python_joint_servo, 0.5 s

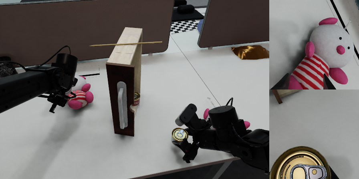R joints 17 64 22 -3 -16 -16, 264 -166 61, 55 49 -67, 66 -75 0, 52. L joints -17 108 85 -28 -27 -74, 495 228 112, 62 25 -74, 75 -49 46, 39. Camera -38 35 598, 72 -11 -69, -15 -99 0
right.servo_j([0.291, 1.110, 0.392, -0.046, -0.278, -0.287])
right.gripper.move(0.052)
left.servo_j([-0.295, 1.892, 1.480, -0.482, -0.469, -1.288])
left.gripper.move(0.039)

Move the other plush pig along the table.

right.servo_j([0.220, 1.517, 0.740, -0.075, -0.498, -0.543])
right.gripper.move(0.011)
left.servo_j([-0.206, 2.034, 1.500, -0.303, -0.371, -1.218])
left.gripper.move(0.040)
